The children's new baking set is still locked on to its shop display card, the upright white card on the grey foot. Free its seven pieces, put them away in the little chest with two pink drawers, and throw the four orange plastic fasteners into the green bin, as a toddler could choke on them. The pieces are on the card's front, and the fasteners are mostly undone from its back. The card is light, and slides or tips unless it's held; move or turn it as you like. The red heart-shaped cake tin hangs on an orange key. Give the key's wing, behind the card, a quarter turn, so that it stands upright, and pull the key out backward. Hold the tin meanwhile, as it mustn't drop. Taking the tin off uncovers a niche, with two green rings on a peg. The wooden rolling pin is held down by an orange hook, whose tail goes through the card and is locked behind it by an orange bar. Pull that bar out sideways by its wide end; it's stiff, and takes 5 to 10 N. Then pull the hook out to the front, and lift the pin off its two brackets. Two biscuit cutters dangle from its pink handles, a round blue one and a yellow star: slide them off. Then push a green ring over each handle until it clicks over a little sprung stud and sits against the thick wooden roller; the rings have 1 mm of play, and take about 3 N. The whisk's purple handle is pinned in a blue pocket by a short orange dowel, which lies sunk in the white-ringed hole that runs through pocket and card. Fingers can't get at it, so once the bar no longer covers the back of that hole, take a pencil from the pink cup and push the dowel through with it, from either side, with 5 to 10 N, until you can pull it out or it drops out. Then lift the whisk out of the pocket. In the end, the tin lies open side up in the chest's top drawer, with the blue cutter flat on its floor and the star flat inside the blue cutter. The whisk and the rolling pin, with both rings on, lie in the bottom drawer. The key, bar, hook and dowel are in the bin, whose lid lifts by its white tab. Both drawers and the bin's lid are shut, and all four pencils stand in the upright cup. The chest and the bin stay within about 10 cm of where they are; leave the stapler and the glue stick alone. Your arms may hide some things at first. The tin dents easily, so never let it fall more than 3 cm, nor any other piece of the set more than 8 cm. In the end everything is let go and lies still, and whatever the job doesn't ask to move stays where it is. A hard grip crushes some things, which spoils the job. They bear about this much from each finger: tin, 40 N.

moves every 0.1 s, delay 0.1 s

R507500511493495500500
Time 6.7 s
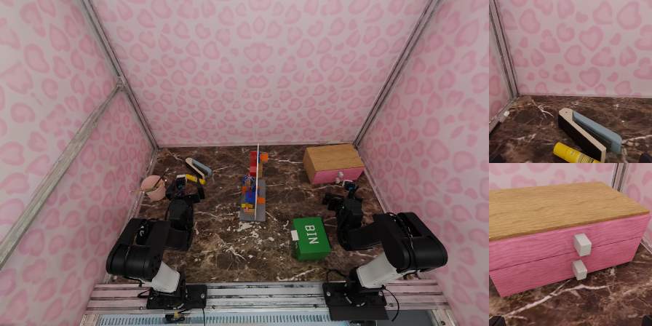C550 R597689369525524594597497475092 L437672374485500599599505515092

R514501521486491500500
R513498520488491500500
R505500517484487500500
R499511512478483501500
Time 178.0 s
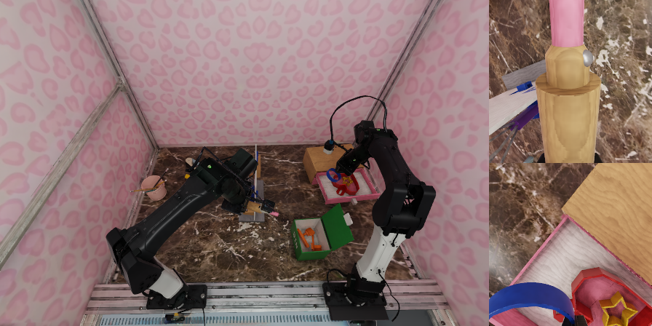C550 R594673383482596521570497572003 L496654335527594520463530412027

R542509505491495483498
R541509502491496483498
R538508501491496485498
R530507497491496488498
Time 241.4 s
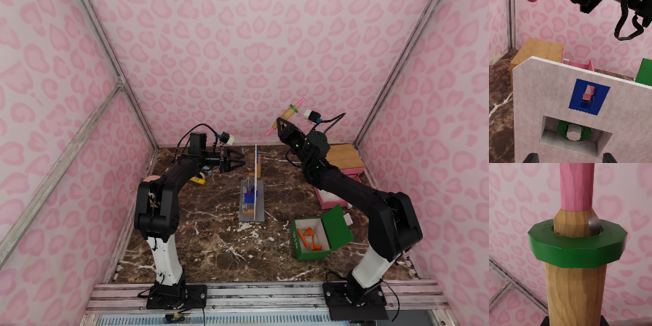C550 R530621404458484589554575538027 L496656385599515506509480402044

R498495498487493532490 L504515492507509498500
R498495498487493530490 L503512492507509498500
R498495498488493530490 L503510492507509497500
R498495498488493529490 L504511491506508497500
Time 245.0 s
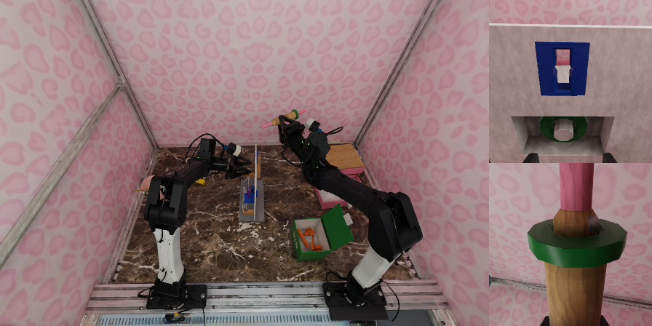C550 R530620404458482589495598517027 L503664382599512494494496400044

L508497505502498501500
L508498505502498501500
L509498505502498501500
L508499505502497501500
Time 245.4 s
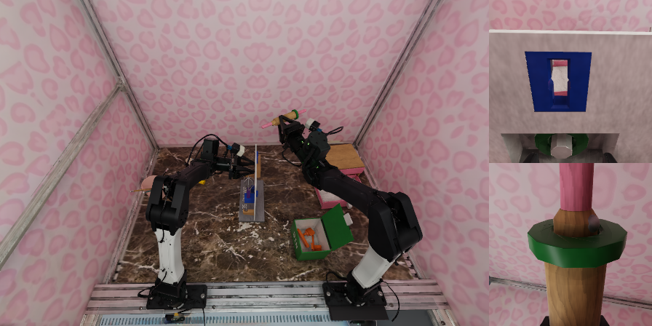C550 R530620404458482589496598517027 L506664381599512494494497400044

L505499505502497501500
L502500505
L500498506
L499498505
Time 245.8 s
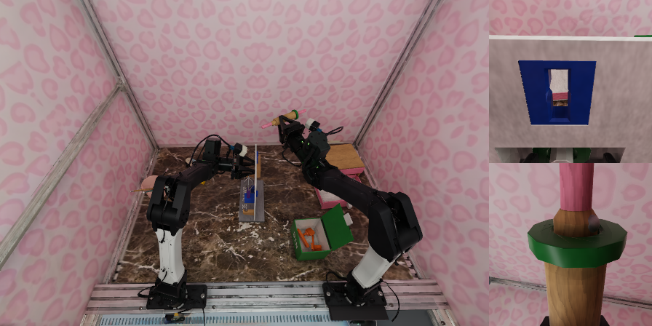C550 R530620404458483589496598517027 L508665382599512494495497400044

L499499505
L499499504
L499499504
L499499503
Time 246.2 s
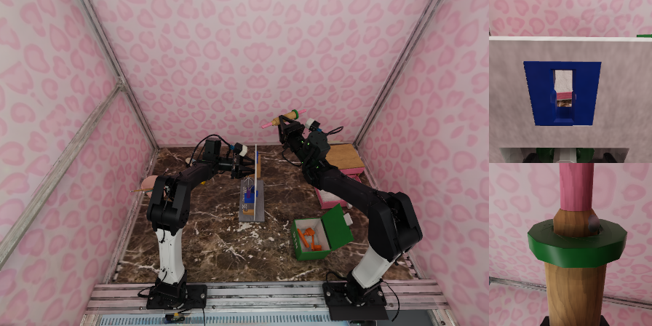C550 R530620404458483589496598517027 L508665382599513495496497400044

L499498502
L499498501
hold
hold
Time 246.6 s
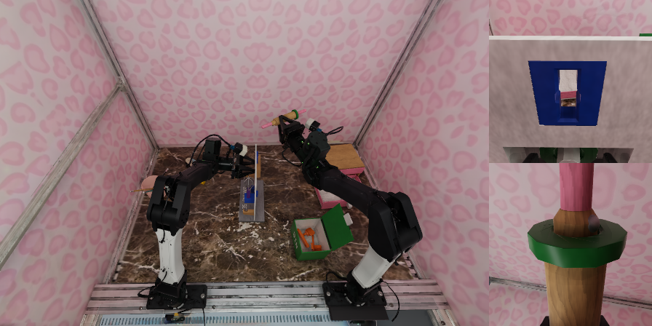C550 R530620404458483589496598517027 L508665383599513496497498400044

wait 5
L503498500
L506498500
L508497500500501499500
L509498500
L507499500
L505500501
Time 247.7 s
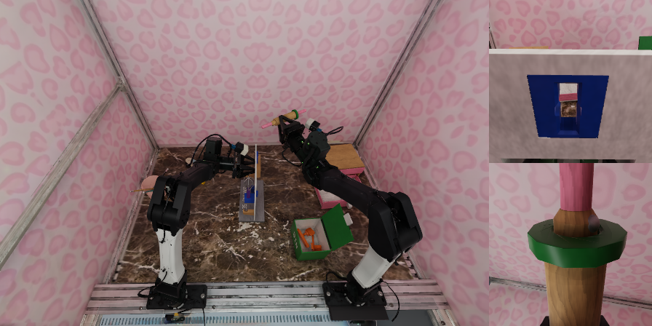C550 R530620404458483589496598517027 L509664382599513496496498400044

L503501502
L502502502
L502502501
L502502501
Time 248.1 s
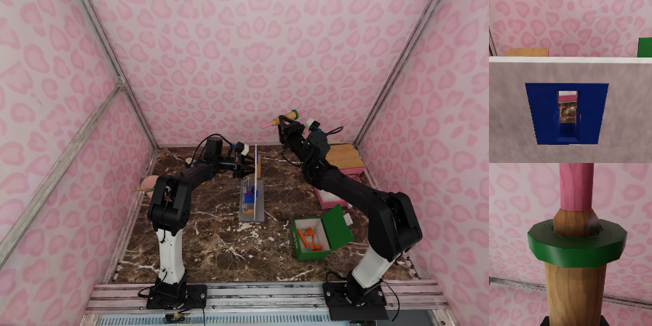C550 R530620404458483589496598517027 L510664382599512496496498400044

L502502501
L502502501
L502502501
L501502502
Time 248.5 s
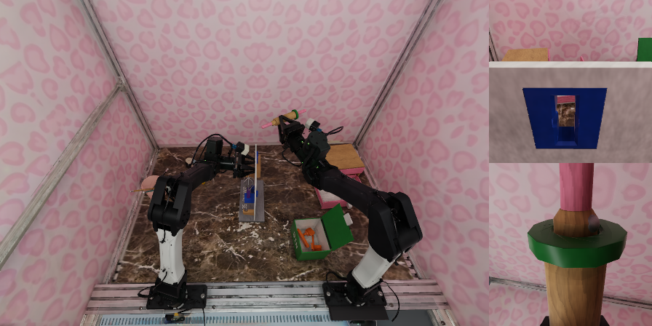C550 R530620404458483589496598517027 L510663382599512496496498400044

L500503501
L500504501
L500505501
L500505501
L500505501
L500504501
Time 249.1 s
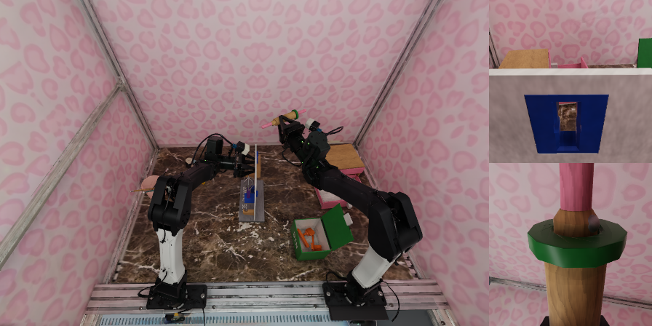C550 R530620404458483589496598517027 L510663383599512496496499400044

L500502500
hold
hold
hold
L500500500500500500484
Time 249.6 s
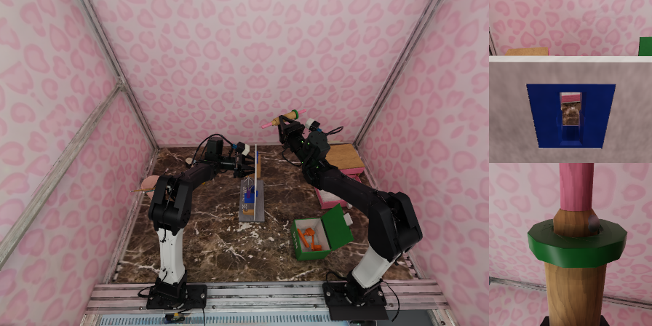C550 R530620404458483589496598517027 L510664383599512496496498400044

L500500500500500500484
L500500500500500500490
L500500500500500500491
L500500500500500500491
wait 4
L492499500
L485498500
L472497500
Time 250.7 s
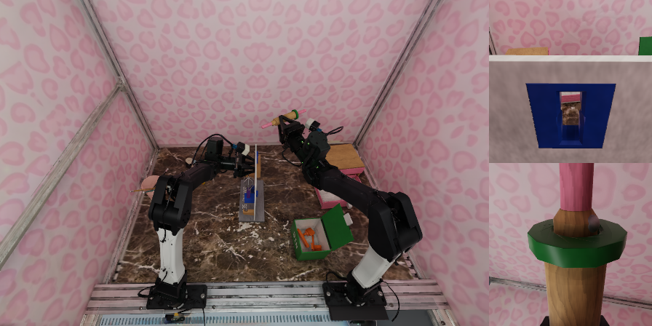C550 R530620404458483589496598517027 L510664383599512495496498400038

L461497500
L461489501494497501490
L468481500490494501490
L482470496484493500490
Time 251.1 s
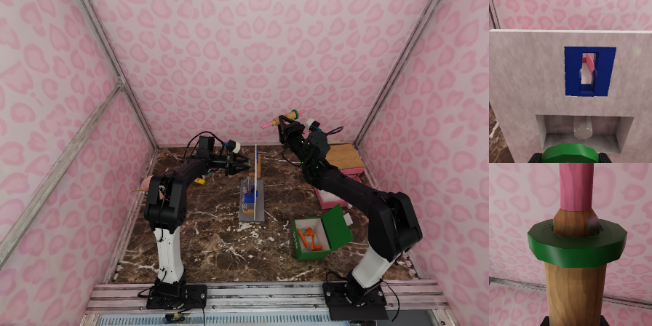C550 R530620404458483589496598517027 L500664386599514499500496400038

L490456496481491500490
L494447498480488499490
L496447500478487498490
L499450503477486496490
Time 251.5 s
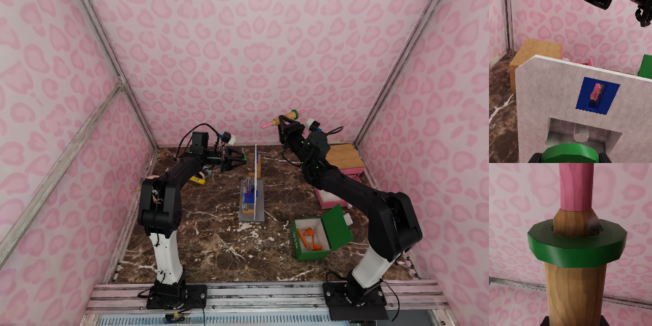C550 R530620404458483589496598517027 L497655386599515505509478403038

L500454504476486495490
L502455504476486493490
L505454502477486492490
L508452499478487491490
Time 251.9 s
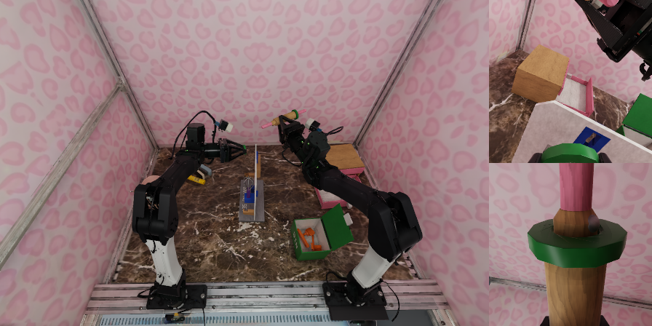C550 R530620404458483589496598517027 L497644389598514516520455413038

L508452498479486490490
L507452497480486488490
L506452497480485487490
L508460498486488489490
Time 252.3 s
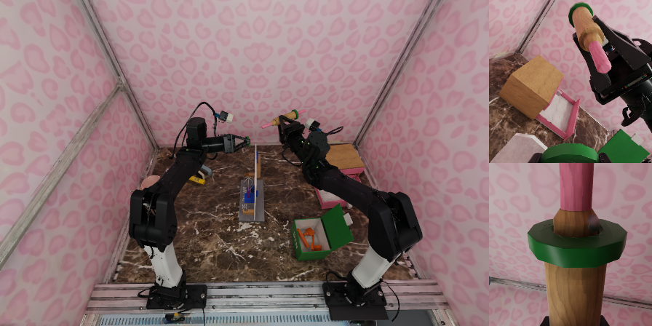C550 R530620404458483589496598517027 L501633389596510525525435429038

L509470500491491492490
L508479502495494495490
L506482502498495496490
L505481503501496497490
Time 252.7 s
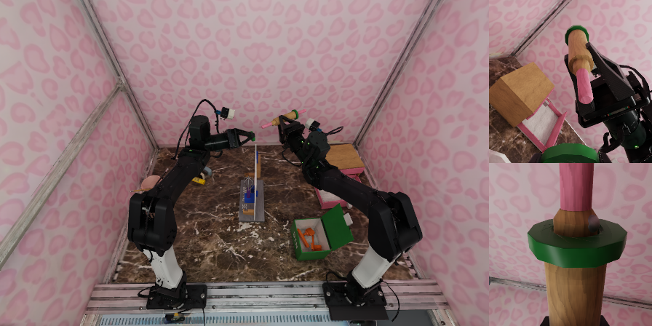C550 R530620404458483589496598517027 L504627389595508530525424440038

L506482503502497497490
L507483503502497498490
L507486504502497498490
L504490504502498499490
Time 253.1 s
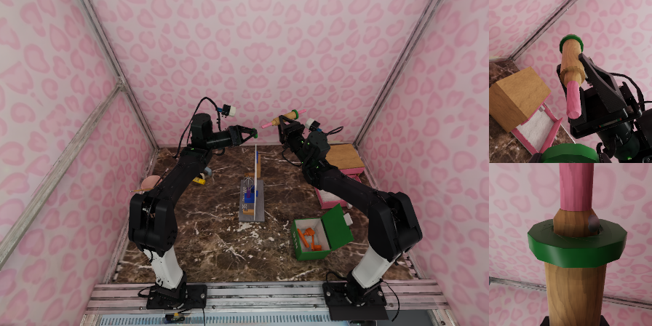C550 R530620404458483589496598517027 L506624390594506532525423442038

L502494504
L500495503
L500496502
L500495501
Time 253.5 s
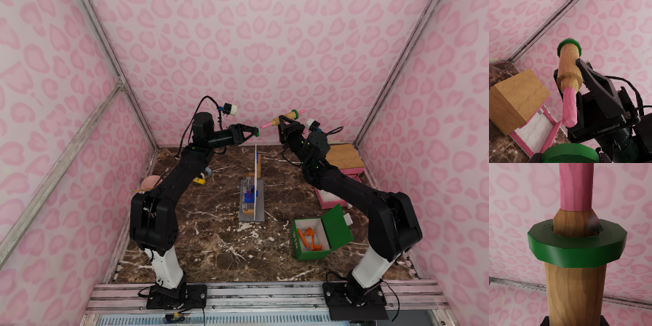C550 R530620404458483589496598517027 L507623391594506533525423442038

L500495501
L500495501
L500496500
L500498500
hold
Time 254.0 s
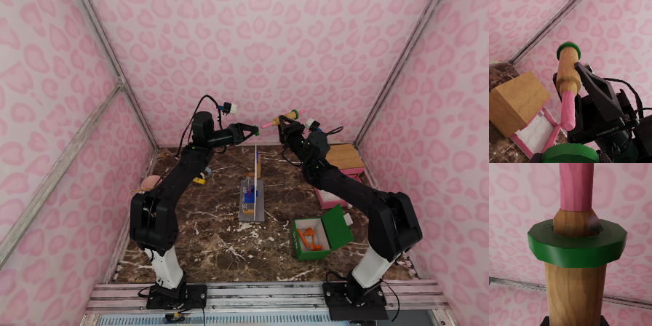C550 R530620404458483589496598517027 L507622391594505534526423441038

hold
L502498502
L504498504501499500490
L506498506
L506500507500498500490
L506501508
L504502507
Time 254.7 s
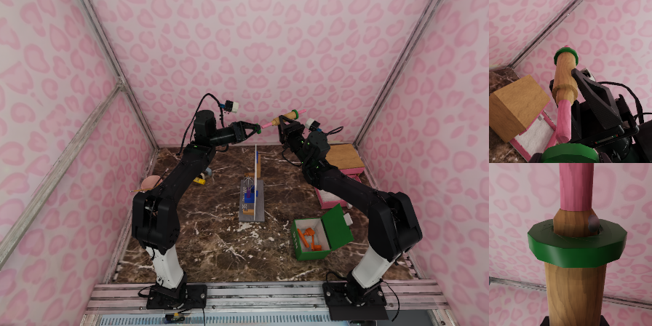C550 R530620404458483589496598517027 L509621392594504535526424440038

L502502505
L500502503
L499502502
L499502501
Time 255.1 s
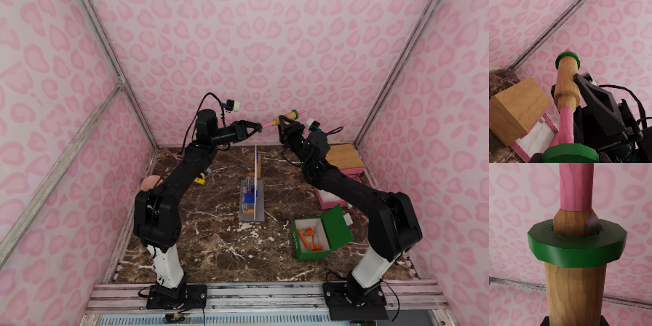C550 R530620404458483589496598517027 L510621393593504536526424440038

L499503501
L499503501
L499503501
L499503501
hold
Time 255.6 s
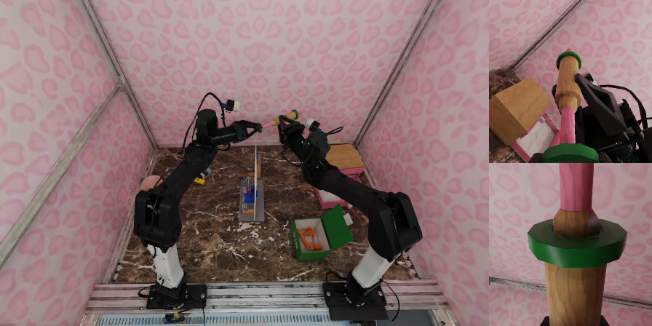C550 R530620404458483589496598517027 L510621394593505536526424441038

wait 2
R495501497
R491501495
R486501493
R483502491
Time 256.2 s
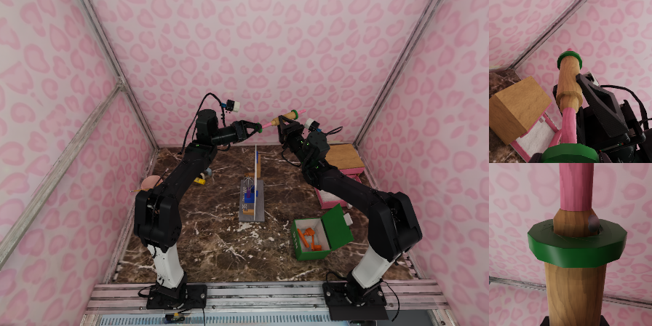C550 R529620403458483589495598517027 L510621394593505536526424441038

R481502490
R481502490
R481503490
R480503490
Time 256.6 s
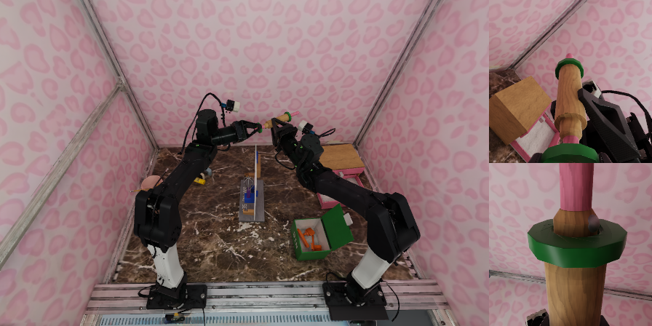C550 R522620400456483588495598517027 L510621394593505536526424441038

R481503490500499499490 L503501500
R482503490500497499490 L506502500
R485502492500496498490 L505502501
R481503490500493498490 L507502501
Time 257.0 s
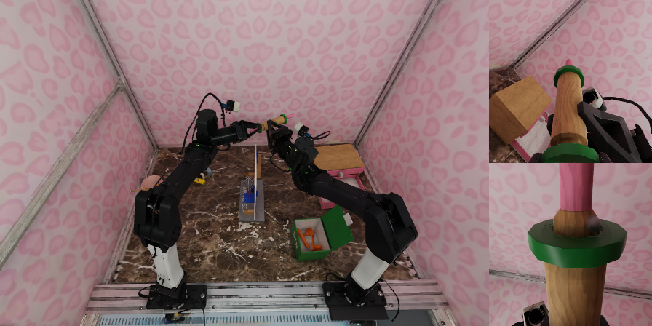C550 R519621398457483589495598517027 L510622394593505536526423441038

R477503487500491498490 L509502502
R474504486500490498490 L511502502
R474504485500490498490 L511502501
R471503483500488498490 L512501501
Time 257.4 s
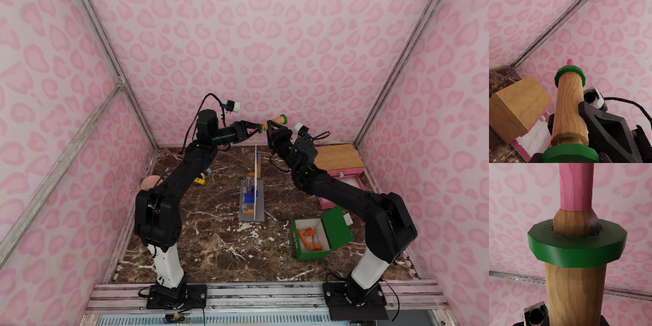C550 R519621399458483589496599516027 L511623394593505535527423442038

R469503482501487497490 L510498501
R473503484501488498490 L509498501
R471503482501487498490 L511498501
R469503481501486497490 L511498501
R469503481501486497490 L511498501
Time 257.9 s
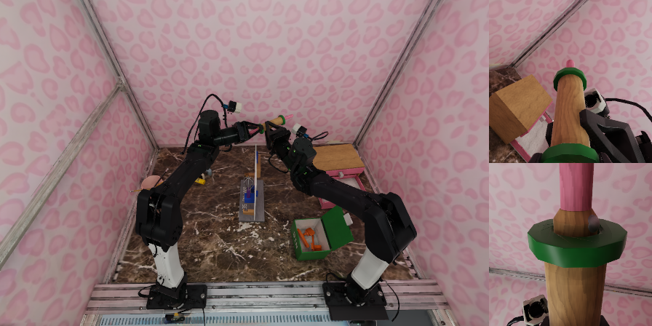C550 R517621398456484588496599516027 L512623394593506536527423442038

R469503481501486497490 L511498501
R469503481501486497490 L511498500
R469503481501486497490 L510498500
R469503481501486497490 L510498500
R468503480501486497490 L510498500
R468503481501486497490 L510498500
R469503481501486497490 L510498500
R482501488501492498490 L507497502
R495499496501498499490 L504496503
R499498499501500500490 L504495503
R498498498 L503496503501499500525
R496498497 L503496501501499500525
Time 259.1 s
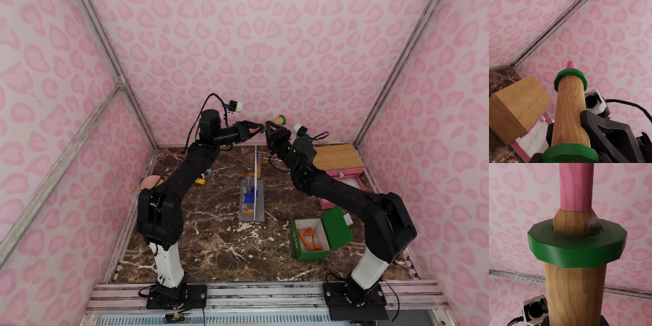C550 R518621398457484589496599516027 L512623395593506535527423442041

R496498497 L502496501501499500517
R496498497 L502496500
R497498497 L502496499
R496498497 L502497499
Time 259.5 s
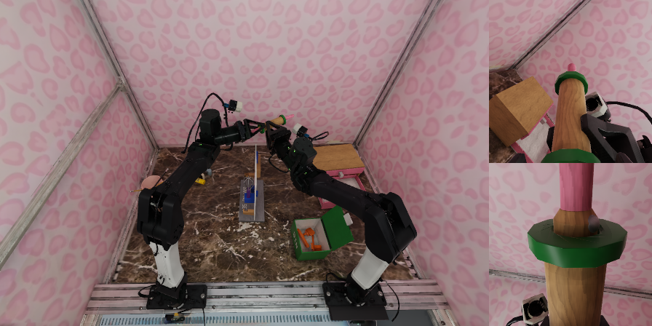C550 R517621398457484589496599516027 L512622395593506536527423442061

R499498498501500500490 L491499495
R502498500501501500490 L480500491
R503498501 L469500485
R504498501 L460496480
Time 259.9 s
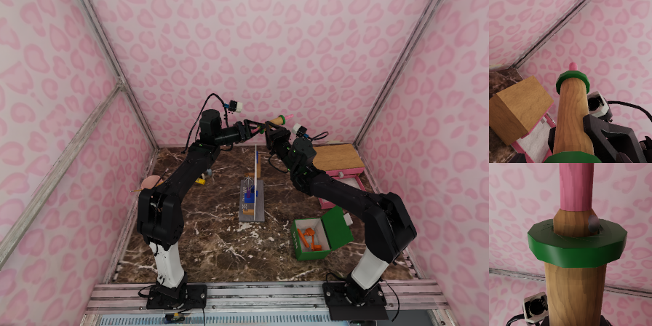C550 R517621398456484588496599516027 L511624395593507537528422444061

R503498501 L455487474504501499500
R504496500 L454485471505502499500
R504497501 L464488472506503499500
R504497501 L467498477504500503500
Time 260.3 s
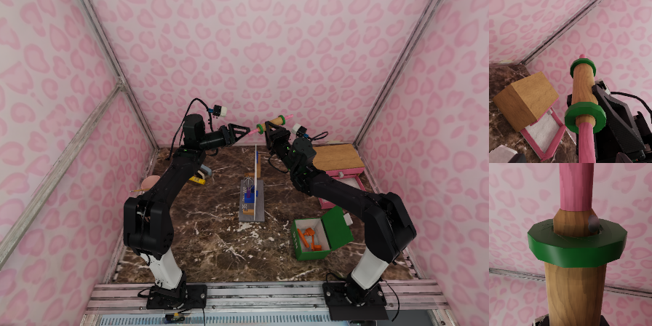C550 R517622398456484588496599516027 L497624391592507540530421446061

R504497501 L467509481501496507500
R503497500 L467515483499493510500
R513507498495503498490 L462518483497491512500
R522517496489504496490 L459520484496489514500
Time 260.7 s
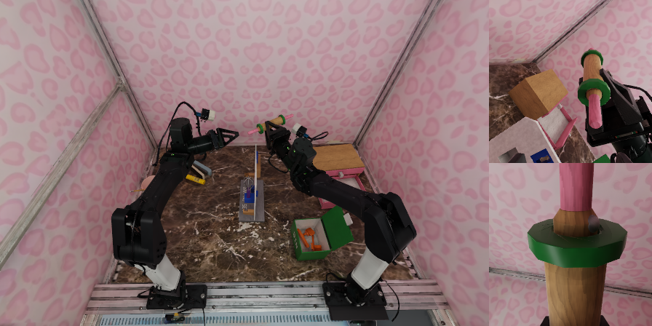C550 R517621398456483588496599517027 L488626388589512544537423448061

R526522494486504495490 L462520486496489513500
R533528491482504494490 L460522486495488514464
R535532490479504494490 L458524485494487515464
R530534490480504494490 L462521486495488514481
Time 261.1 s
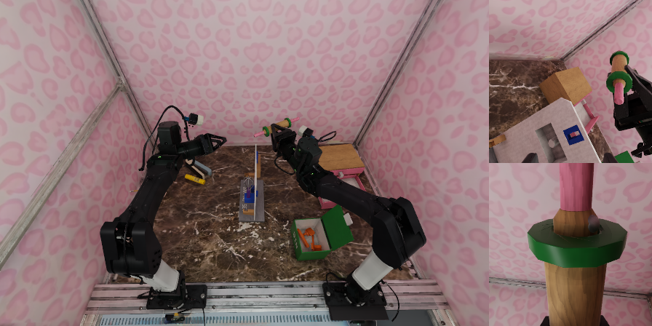C550 R524625397459493591501600508027 L476631386581525554552427456035

R530539490478504494490 L460520486494488515500
R531544488476503493490 L459521486494488515500
R529542489477503494490 L462518487494489514500
R532542487477503494490 L460514488495488514500
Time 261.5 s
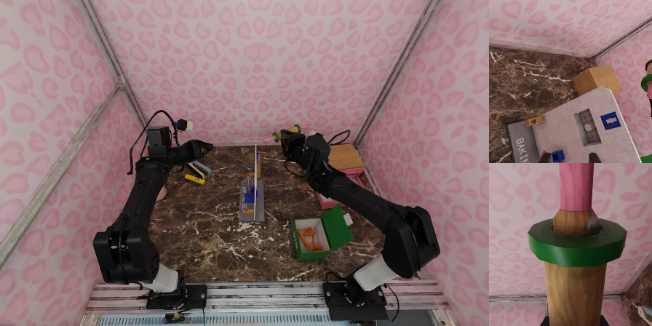C550 R534632396464511593507599491027 L464637384569539561566432469026

R532543485476503494490 L459511487495488515500
R528539485478502495490 L463506489497489514500
R531540483477503495490 L460505489497489515500
R532540482476503495490 L458507488496488515500
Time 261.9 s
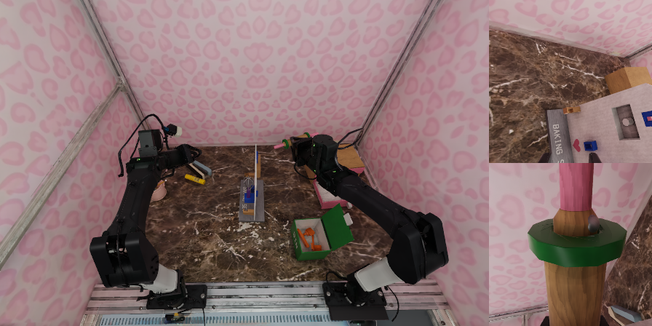C550 R543641394469529591513596474027 L452642383555552566578440482026

R529535482479503496490 L462505489496490514500
R530533482479503496490 L460506488495489514500
R530530481479503496490 L459506488495489515500
R528524483481502497490 L461507489495490514500
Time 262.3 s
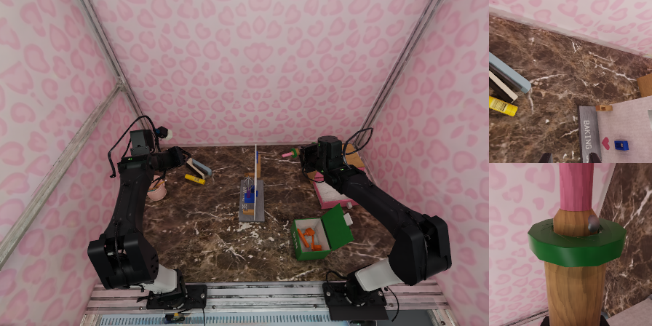C550 R553651391475548584516588455027 L441645381540562568586450495026

R530523483480503496490 L459510488493489514500
R530527482479502496490 L457511488492489514500
R527528482480502496490 L460511489492489513500
R528535482478502495490 L458514488491489513500
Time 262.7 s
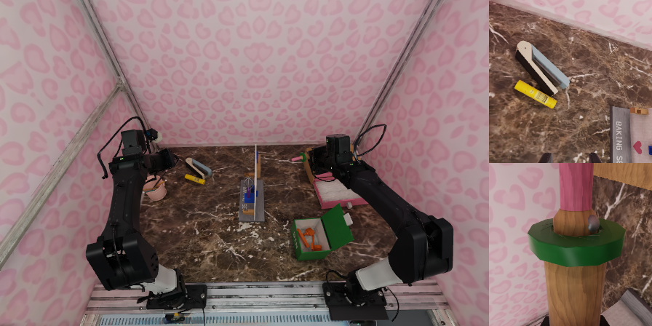C550 R562656389480560577516580442027 L429647379523570568592462507026

R529540481475502495490 L456516487490489514500
R526537482476502495490 L459515488490490512500
R528537481476502495490 L457514487490489513500
R528537478475502495490 L457514485489489513500
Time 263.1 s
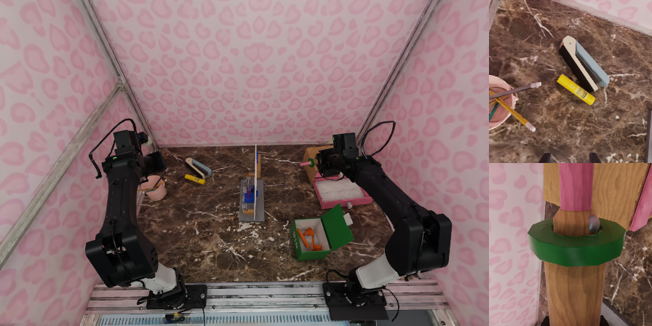C550 R572663387485573567517568429027 L417651377507577563595475521026

R526534479477502496490 L460512485490490512500
R528535478476503496490 L458512483489489513500
R528535476475503496490 L456512482488489513500
R526532477476503497490 L460511483489490512500
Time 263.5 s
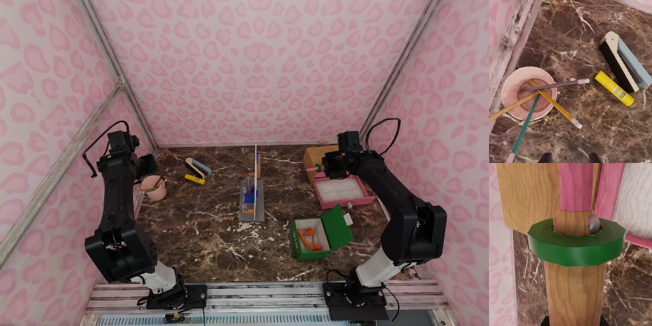C550 R580670385490584554517555418027 L405655375491582556594488532026

R528534475474503497490 L471508486492493508500
R530536473472503497490 L485505489495496505500
R524530474476503497490 L493502492497498502500
R523530472475503497490 L496501494
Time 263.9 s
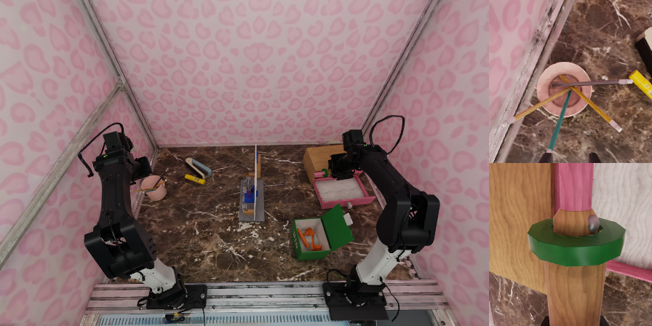C550 R589678384494592538514539409027 L398657372481585549592498539026

R522527471475503497490 L497501494
R523525474476503497490 L497500495
R519522474479503497490 L497500495
R515520472480503498490 L498500497
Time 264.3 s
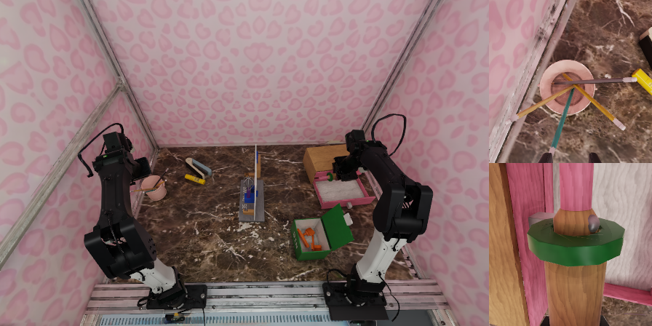C550 R596684382496597525513525404027 L397658371480585548592499540026

R512516473481502498490
R512515475482502498490
R512515475483502498490
R511515474483502498490
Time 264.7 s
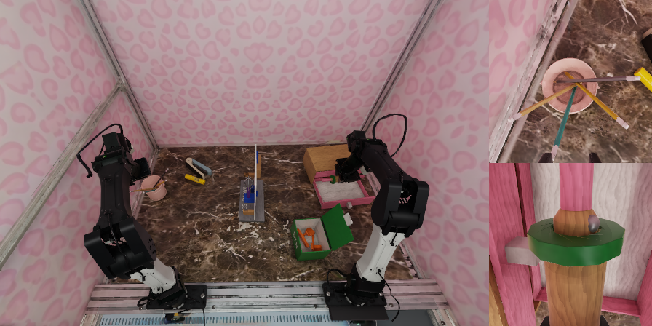C550 R599687381498599517512517402027 L397658371480586547592499540026

R510514475484502499490
R510513476484502499490
R510513476484502499490
R507511476485502499490
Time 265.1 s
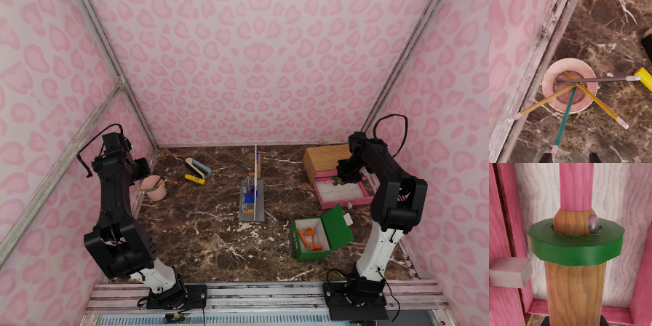C550 R602689380499599511511511401027 L397658371480586547592499540026

R504509476487502499490
R502507477488502499490
R502506478488501499490
R501506478489501499490
